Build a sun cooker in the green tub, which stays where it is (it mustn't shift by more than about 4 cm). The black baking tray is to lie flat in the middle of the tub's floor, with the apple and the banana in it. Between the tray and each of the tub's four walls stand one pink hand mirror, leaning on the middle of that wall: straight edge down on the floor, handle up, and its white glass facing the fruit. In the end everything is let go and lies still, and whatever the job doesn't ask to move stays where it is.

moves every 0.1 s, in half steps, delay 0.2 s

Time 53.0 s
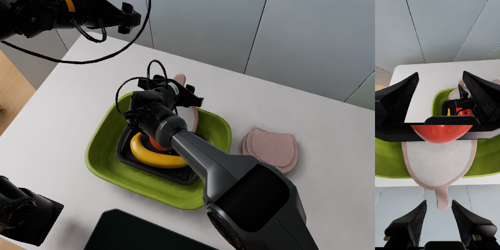C562 R493645353527566570407499537057 L461600370536564568591493458094

hold
R499482492
R495466482
R490448469
R484438459
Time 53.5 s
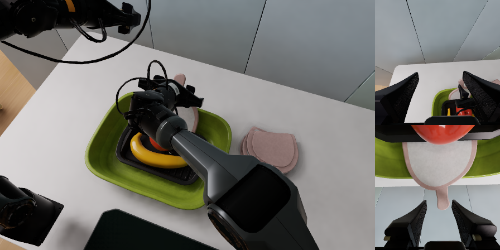C562 R493644353527566570407498537057 L461600370536564568591493458094

R505464462495510510489
R527492470492518524489
R545514477489524534494
R551522483490528540500
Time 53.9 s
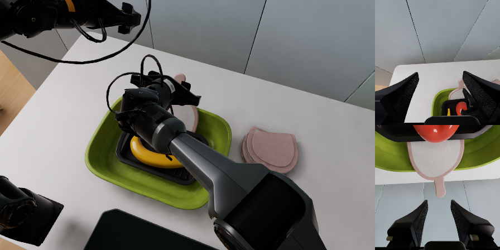C562 R491635347525567570408493539047 L461600370536564568591493458094

R550520485491530544500
R546518485492530546500
R543518484494530545500
R540518482494530545500
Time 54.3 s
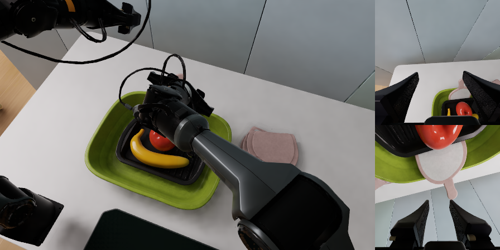C562 R499638344521574564417479552046 L461600370536564568591493458094

R540516481493530543500
R540516481493530543500
R537514479496532544500
R537516479496532544500
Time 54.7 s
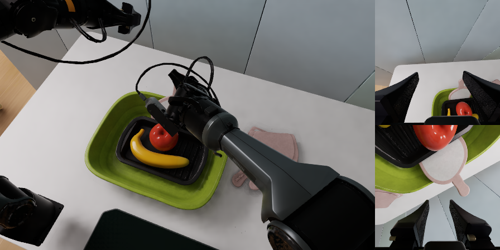C562 R507641341514580558434464565046 L461600370536564568591493458094

R535516480496534544500
R535514480496534544500
R535514478497534544500
R535512478497534544500
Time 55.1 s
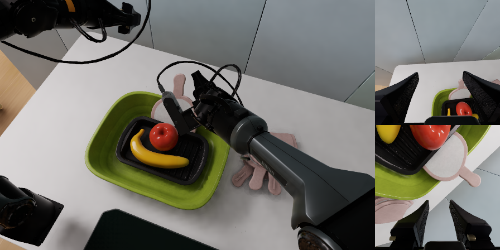C562 R513644337505584554456453577046 L461600370536564568591493458094

R532512477497536542500
R532512477499536541500
R532512477499538541500
R532512477500538540500
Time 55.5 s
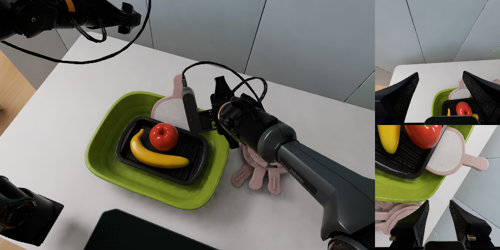C562 R520647332496585552485448584046 L461600370536564568591493458094

R532512477500538540500
R530512478500540540500
R530512478500540540500
R532510477502540540500
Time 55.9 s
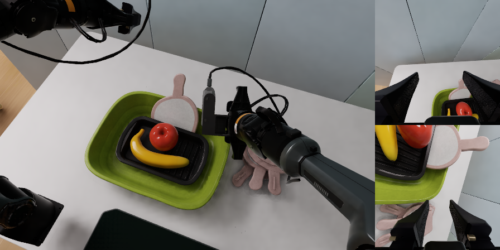C562 R526649327490584553513448585046 L461600370536564568591493458094

R531510475503542537500
R531510475503542537500
R529512476503542537500
R531512475505540535500
